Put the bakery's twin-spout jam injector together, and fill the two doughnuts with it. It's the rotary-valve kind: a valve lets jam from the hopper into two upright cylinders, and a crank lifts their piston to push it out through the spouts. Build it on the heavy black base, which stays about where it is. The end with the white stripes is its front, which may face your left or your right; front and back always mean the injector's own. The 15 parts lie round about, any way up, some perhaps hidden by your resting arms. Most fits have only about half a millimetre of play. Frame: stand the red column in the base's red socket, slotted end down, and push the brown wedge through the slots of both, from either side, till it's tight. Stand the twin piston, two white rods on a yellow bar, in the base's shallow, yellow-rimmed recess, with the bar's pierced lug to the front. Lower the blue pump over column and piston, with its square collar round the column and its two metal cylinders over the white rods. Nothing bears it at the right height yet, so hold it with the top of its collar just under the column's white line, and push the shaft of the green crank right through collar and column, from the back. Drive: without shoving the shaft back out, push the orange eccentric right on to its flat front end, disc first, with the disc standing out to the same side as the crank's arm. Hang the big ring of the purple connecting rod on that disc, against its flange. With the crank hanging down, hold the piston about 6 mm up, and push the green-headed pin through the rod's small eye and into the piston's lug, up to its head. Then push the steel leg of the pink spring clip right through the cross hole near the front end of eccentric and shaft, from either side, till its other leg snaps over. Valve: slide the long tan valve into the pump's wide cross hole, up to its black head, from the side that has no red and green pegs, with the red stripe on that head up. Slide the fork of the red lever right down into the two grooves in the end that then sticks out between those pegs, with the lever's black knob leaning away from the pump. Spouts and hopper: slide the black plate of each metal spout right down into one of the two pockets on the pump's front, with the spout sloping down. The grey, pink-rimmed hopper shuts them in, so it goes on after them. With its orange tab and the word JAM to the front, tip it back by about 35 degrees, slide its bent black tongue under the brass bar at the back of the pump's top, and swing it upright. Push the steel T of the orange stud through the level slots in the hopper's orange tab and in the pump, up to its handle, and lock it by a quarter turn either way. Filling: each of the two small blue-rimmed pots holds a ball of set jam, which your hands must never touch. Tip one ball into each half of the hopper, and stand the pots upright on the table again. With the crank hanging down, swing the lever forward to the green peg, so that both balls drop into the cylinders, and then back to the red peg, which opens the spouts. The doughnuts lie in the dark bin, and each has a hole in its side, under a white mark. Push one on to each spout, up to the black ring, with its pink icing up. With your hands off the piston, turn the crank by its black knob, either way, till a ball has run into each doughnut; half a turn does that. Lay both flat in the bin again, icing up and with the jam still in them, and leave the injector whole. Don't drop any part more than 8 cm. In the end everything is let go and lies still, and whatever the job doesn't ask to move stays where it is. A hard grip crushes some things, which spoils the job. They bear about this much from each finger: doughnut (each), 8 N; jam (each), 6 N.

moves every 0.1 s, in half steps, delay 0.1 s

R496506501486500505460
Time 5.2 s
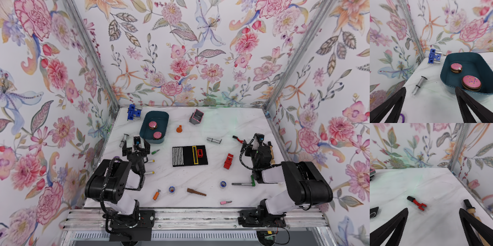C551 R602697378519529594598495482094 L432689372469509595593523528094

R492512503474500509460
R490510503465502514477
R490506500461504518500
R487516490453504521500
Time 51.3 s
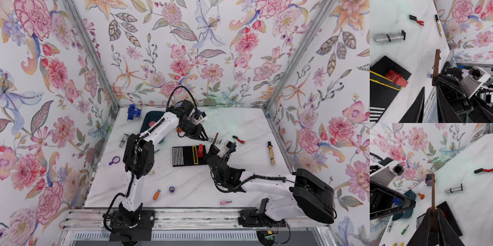C551 R539680358497529596580558485013 L525676363576561479549424458022

R505570444473482475490 L468512504499494478500
R506574435471482475490 L465532494493494480500
R505574428471482472490 L466546495491494482500
R506572425473484468490 L470548500494494482500
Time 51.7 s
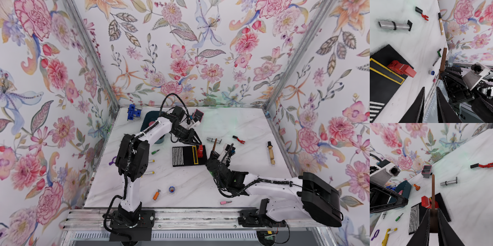C551 R539685351492539592586549486013 L519684361581555478547418466022

R506570422475484467490 L474544499497494482500
R502566430478486464490 L478544497497494482500
R497560440482488463490 L476546495498494481500
R492552450486488465490 L476544495497494482500
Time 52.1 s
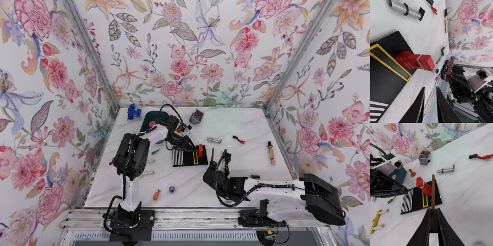C551 R537693340490550586593535491013 L514696358584550477544414474022

R486558463488488464490 L477548493498494484500
R485564471488488464490 L477552490496496485500
R485566477489488466490 L477558487495496486500
R480578480485484467490 L480556487495496486500
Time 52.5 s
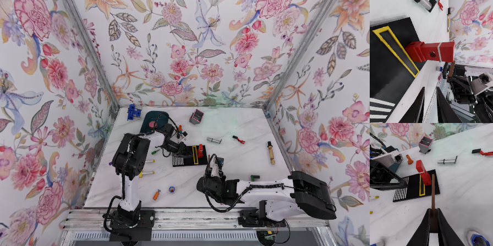C551 R533700336492556582598520496013 L510704354586545478541411479022

R481582485482482466490 L482556486493496488500
R482574489483484471490 L487544490494498489500
R484568495485484477490 L492524499498498491500
R486558498487486483490 L496510505500498493500
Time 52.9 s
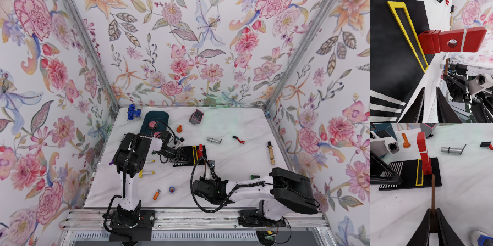C551 R530710334495563577600506502013 L508711351588542478539410482022

R490556500488488484490 L499504506
R494548499489490486490 L498504504
R495534506492492489490 L497504502
R497524510494494492490 L497506502
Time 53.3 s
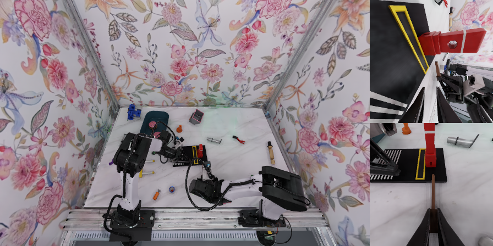C551 R528716335495567574600501507013 L508711352589541479538409481022

R498520514495496494490 L497506500
R500520513497496492490 L497508500
R501522514497496492490 L499504498
R501520514497496492490
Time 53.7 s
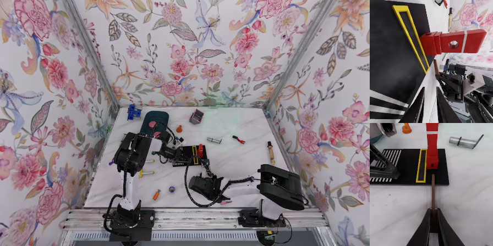C551 R528716338494567574600501507013 L507712352589540479537409482022

R502520509498498494490
R501518502498498494490
R502520496496498495490
R502520496495498494490
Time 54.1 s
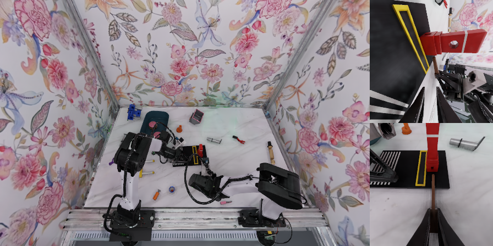C551 R528716339494567574600500507013 L507712352589540479536409482022

R502520496495498494490
R504520495497498492490
R506518495498498494490
R505512496
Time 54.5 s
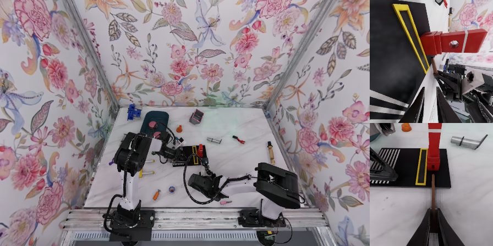C551 R527718339495568573600499508013 L507712352589540479536409482022

R503506498
R505506496
R505506496
R506506498
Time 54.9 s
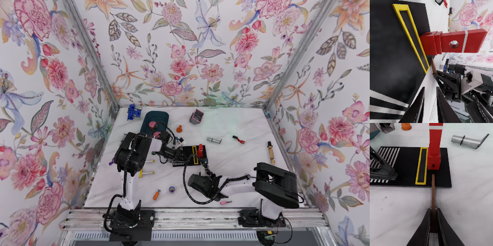C551 R527718339495568573600499508013 L507712352589540479536409482022

R506504498
R508506497
R508504497
R508504497
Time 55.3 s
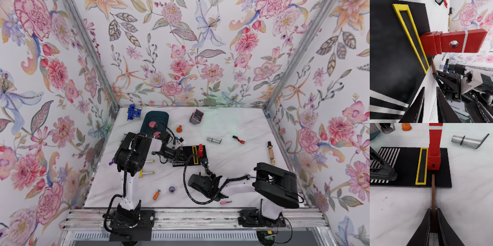C551 R527718339494568573600500508013 L507712352589540479536409482022

R508504497
R508504497
R504502502
R500502507
R500500510
R498500514
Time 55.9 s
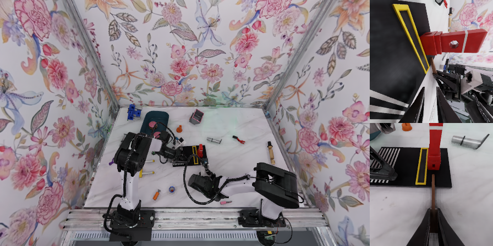C551 R527718339494568574600499509013 L507712352589540479536409482022

R498500511
R497500510
R495502506
R494502505
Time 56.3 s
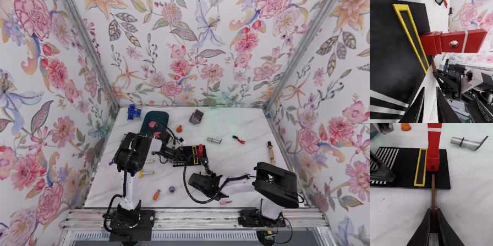C551 R528718340495567574600498509013 L507712352589540479536409482022

R495502504
R494502505
R495502504
R496502501
R497502500
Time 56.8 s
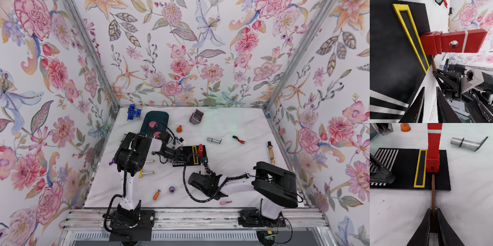C551 R528718341496567574600498508013 L507712352589540479536409482022

R496502498
R496502498
hold
hold
hold
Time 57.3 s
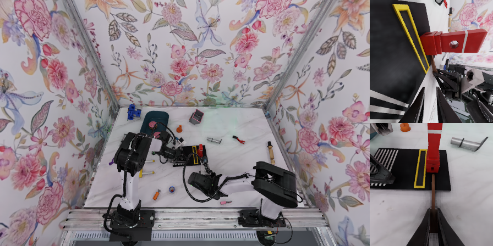C551 R528718341496568574600498508013 L507712352589540479536409482022

R498502497498500501490
R495502496
R495502496
R495502496
R498502497
R498502497
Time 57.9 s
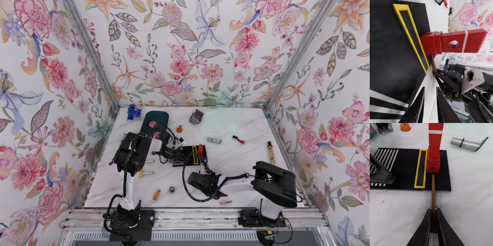C551 R527718341496568574600497508013 L507712352589540479536409482022

R498502497
R498502497
R498502504
R498500511
R498500511
R496500508
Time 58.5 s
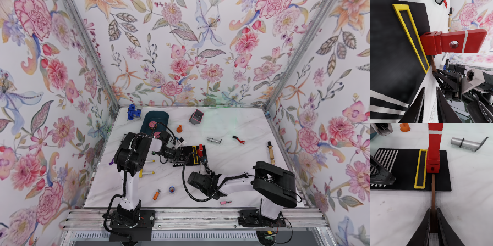C551 R527718342496568573600498507013 L507712352589540479536409482022

R499502506
hold
hold
R501500504
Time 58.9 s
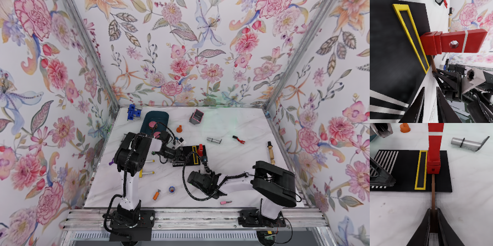C551 R527718342496568573600499507013 L507712352589540479536409482022

R502500506499500498490
R502500509
R503500510496500498490
R503500508
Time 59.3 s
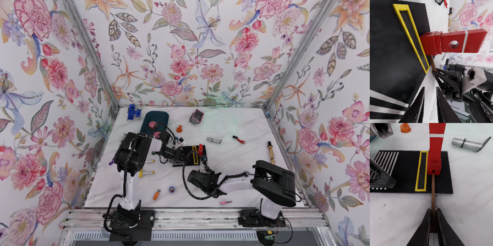C551 R526718343495568573600499507013 L507712352589540479536409482022

R504502505
R506502501
R506502501
R506502501
R506502501
R506502501
R506502501
R506502501
R506502501
R506502501
R506502501
R506502501
R503500508499500498507
R499500516
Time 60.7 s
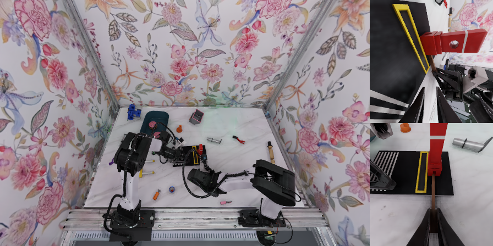C551 R526718344495569572600499508013 L507712352589540479536409482022

R501500522
R499498526
R499498526
R501496527
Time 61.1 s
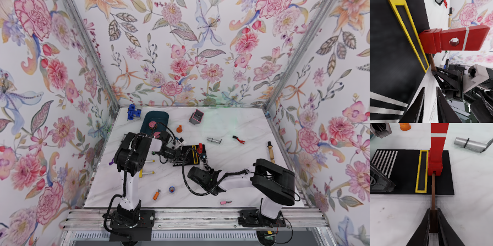C551 R526718345495571571600498509014 L507712352589540479536409482022

R500494530
R500494530504504502500
R501492527504506502500
R500490520506506501500
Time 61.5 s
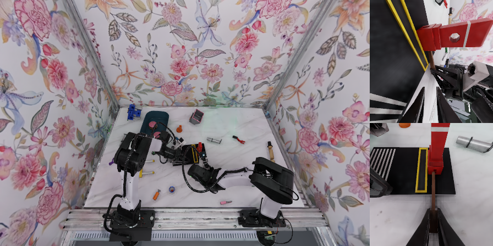C551 R526719347495572569600498510014 L507712352589540479536409482022

R501490517507506502500
R502488516507504502500
R502488516507504502500
R502488516507504502500
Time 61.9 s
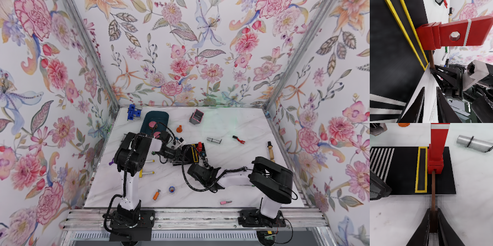C551 R526719347495573569600498510014 L507712352589540479536409482022

R501488514507506502500
R501488514507506502500
R501488514507506502500
R501488514507506502500
R501488514507506502500
R501488514507506502500
R501488514507506502500
R502492506504502502490
R503494500501502502490
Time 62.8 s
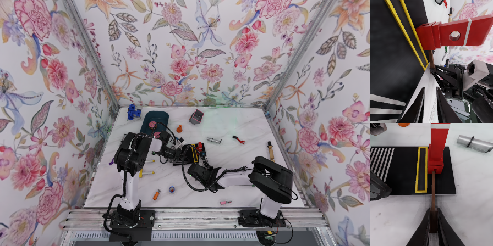C551 R526719347495573568600498510013 L507712352589540479536409482022

R504498495497500500490
R504498492
R507492492494498499490
R510488493489498498490
R511484492484496499490
R514480492484494499490
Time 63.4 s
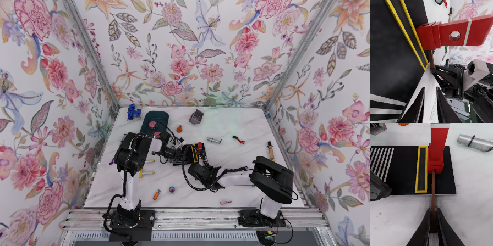C551 R526719347494575566599499510013 L507712352589540479537409482022

R514482492489496498490
R511486492495496496490
R510486490
R511486492
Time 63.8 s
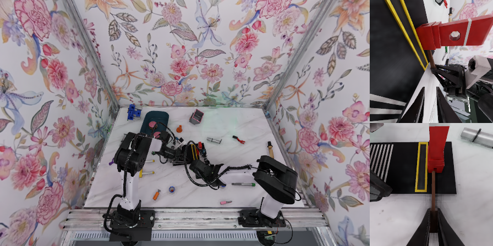C551 R526718347492578562599501512013 L507712352589540479537409482022

R511486492
R511486492
R508486494
R507488500
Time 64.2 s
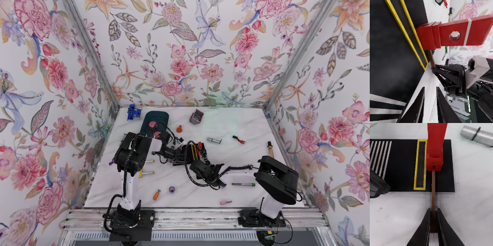C551 R528718346493580560599499513013 L507712352589540479537409482022

R501488504
R498488507505502504490
R496490508505502504490
R493490508505502504490
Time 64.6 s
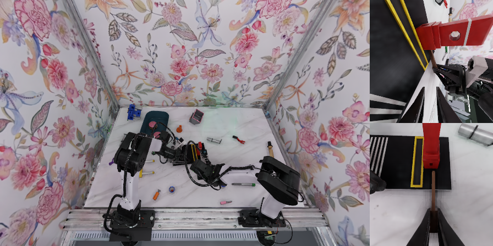C551 R529718345494581559599498513013 L507712352589540479537409482022

R496492508505502504490
R496492508505502504490
R495492506505502504490
R496494505
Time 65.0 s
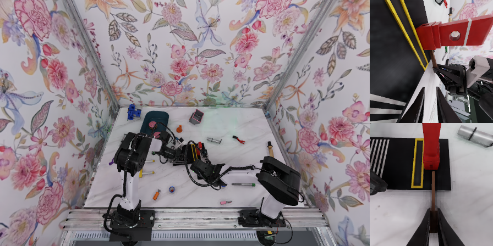C551 R528717346494580560599498513013 L507712352589540479537409483022

R498498504
hold
hold
hold
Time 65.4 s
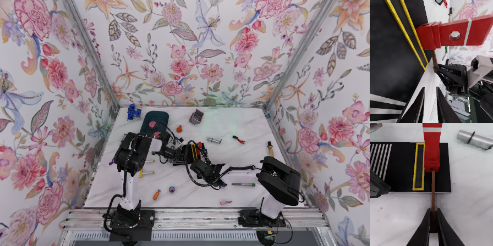C551 R528717347493579561599499512013 L507712352589540479537409483022

hold
R498502501
R495502504
R495500504
R495500504
R495500504
R495500504
R495500504
R495500504
R495502504
R497502502
R500506500
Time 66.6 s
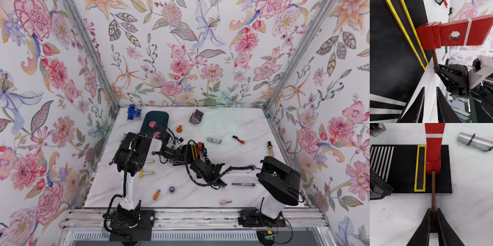C551 R527716347493578562599500512013 L507712352589540479537409483022

R502508499
R503508498
R502504499
hold
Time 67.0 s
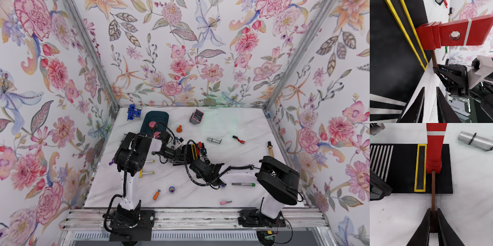C551 R527717347493579561599499512013 L507712352589540479537409483022

hold
R501500502
R499500506
R499500508
R498500507
R499500506
R498500504
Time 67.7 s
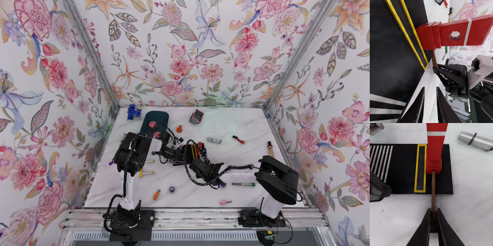C551 R527717348494579561599499512013 L507712352589540479537409483022

hold
hold
hold
hold
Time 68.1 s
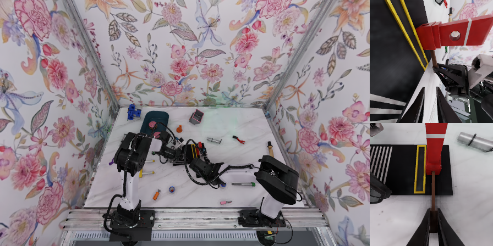C551 R527717348494579561599498512013 L507712352589540479537409483022

hold
R500500503
R500500507
R501500512
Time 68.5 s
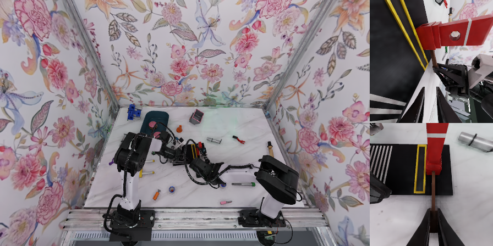C551 R527717348493579561599499513013 L507712352589540479537409483022

R500498513
R500498510
R500500507
hold
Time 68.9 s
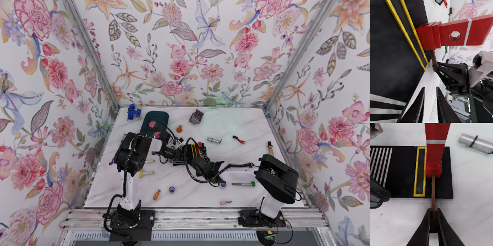C551 R527717350493579561599499513013 L507712352589540479537409483022

hold
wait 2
R500500507500500500507
R501500514
R499500518
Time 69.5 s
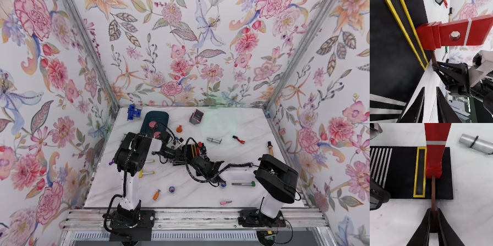C551 R527717351493579561599499513013 L507712352589540479537409483022

R499500521
R499500516
R499500516
R499500516
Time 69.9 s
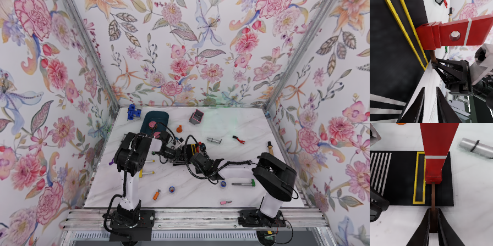C551 R526717354493579561599499513013 L507712352589540479537409483022

R501500514
R502500509
hold
hold
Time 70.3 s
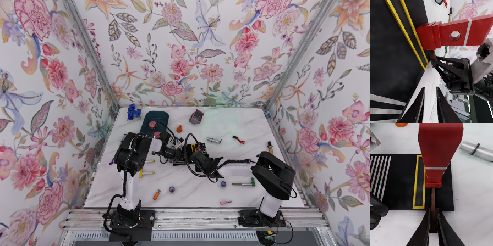C551 R526717356492579561599499513013 L507712352589540479537409483022

hold
R500500507
R499500516
R497500520
R499500518
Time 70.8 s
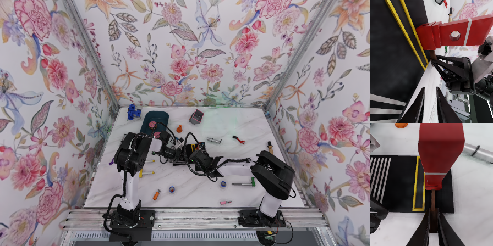C551 R526716358493579561599499513013 L507712352589540479537409483022

R500500513
R500502513500500500500
R499500516
R499502516
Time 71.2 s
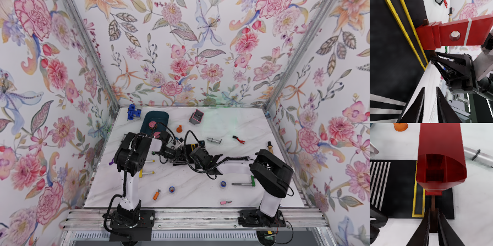C551 R526716360492579561599500513013 L507712352589540479537409483022

R500502510
R501502504
hold
hold
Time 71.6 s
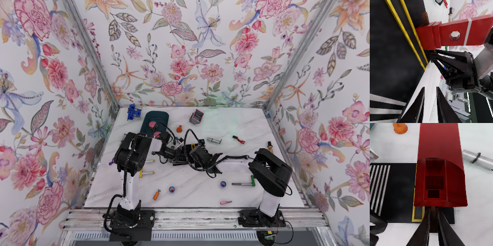C551 R525716361492579561599500513014 L507712352589540479537409483022

R501502504
R500502510
R500500510
R499502506
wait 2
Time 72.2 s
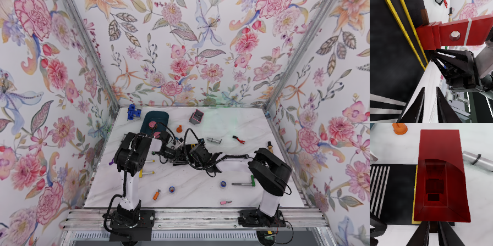C551 R525716362492579561599500513014 L507712352589540479537409483022

hold
hold
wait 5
R499500498500500500514
R496500495500498500506
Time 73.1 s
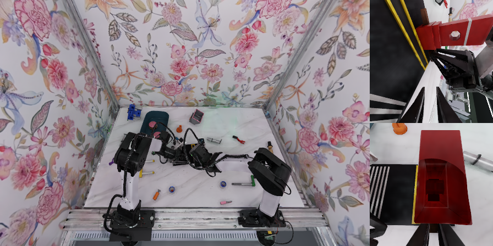C551 R525716362493579561599499513018 L507712352589540479537409483022

R499492488
R495480481
R497468472
R502456466
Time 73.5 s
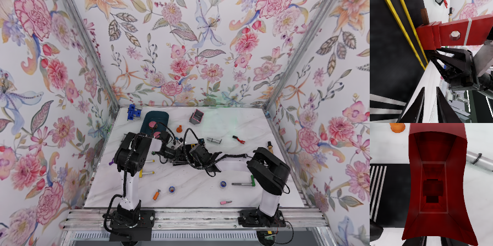C551 R526717363494580560599498512020 L507712352589540479537409483022

R503444458
R503436455
R508452464
R512470473
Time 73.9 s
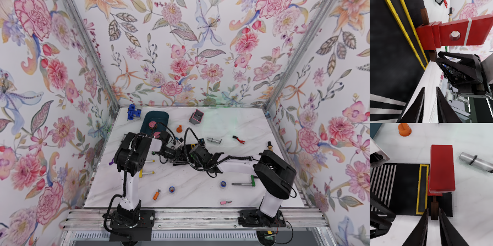C551 R525711358491579560599500515020 L507712352589540479537409483022

R514482482
R511484484
R509482486
R507482487
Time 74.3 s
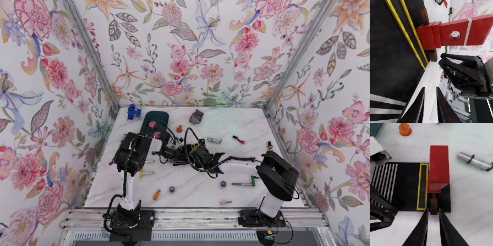C551 R526711358492580560599499514020 L507712352589540479537409483022

R506482488
R506490491
R507500492
R506506495
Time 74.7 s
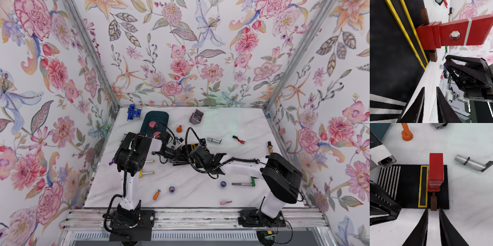C551 R526708356492579561599500513020 L507712352589540479537409483022

R503504498
hold
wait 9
R524492512496496501500 L489490498506504508510
R550486522490492500500 L480478497511506514510
